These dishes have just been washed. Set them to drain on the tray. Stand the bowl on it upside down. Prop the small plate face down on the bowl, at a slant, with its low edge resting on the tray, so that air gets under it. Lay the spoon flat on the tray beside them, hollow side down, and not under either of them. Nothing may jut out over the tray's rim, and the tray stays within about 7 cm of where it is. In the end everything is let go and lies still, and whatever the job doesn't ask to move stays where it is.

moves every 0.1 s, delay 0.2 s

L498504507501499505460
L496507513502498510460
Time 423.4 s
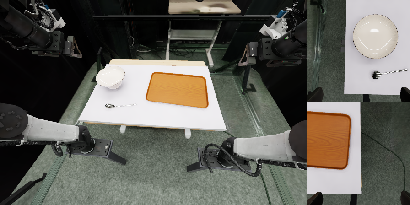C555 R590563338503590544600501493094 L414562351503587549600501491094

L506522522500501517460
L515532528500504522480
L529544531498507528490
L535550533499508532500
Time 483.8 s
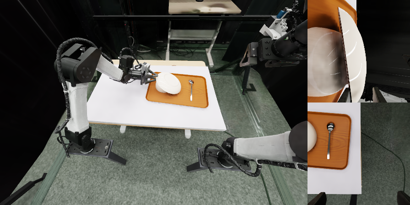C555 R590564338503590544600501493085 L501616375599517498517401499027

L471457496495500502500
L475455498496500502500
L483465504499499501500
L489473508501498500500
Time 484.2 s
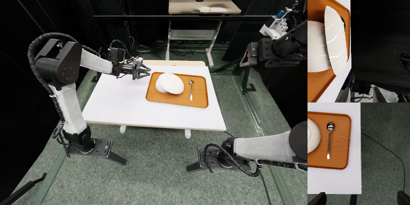C555 R590564338503590544600501493085 L491600374599516498516401499027

L495490506
L498500505
L499502504497500501500
L499502504
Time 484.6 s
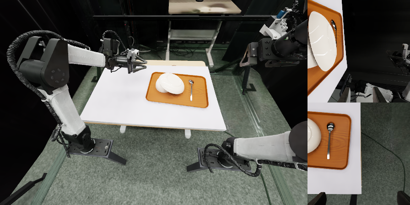C555 R590564338503590544600501493085 L489593375599515500515401496027

L499501505
L500501505
L500502505
L500505503
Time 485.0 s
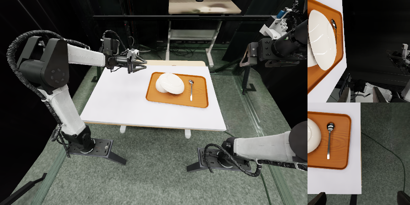C555 R590564338503590544600501493085 L489592376599516499516401497027

L499507502
L500507502
L500506502
L501506502
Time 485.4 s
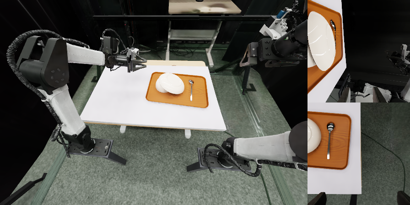C555 R590564338503590544600501493085 L489592376599516500516401497027

L501506501
L500505501
L500502500
hold
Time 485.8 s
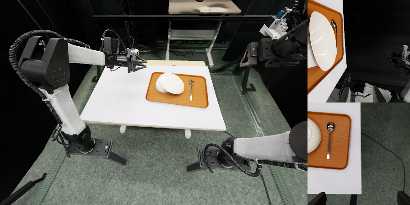C555 R590564338503590544600501493085 L489593376599516499516401498027

hold
hold
hold
hold
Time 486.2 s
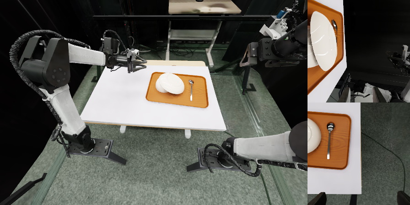C555 R590564338503590544600501493085 L489593376599516499516401498027

hold
hold
hold
hold
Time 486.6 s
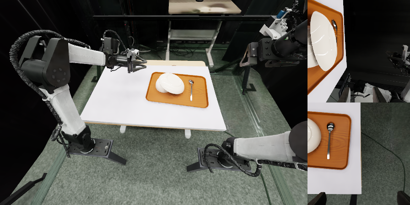C555 R590564338503590544600501493085 L489593376599516499516401498027

hold
hold
hold
hold
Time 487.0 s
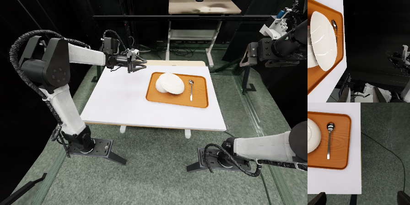C555 R590564338503590544600501493085 L489593376599516499516401498027

done
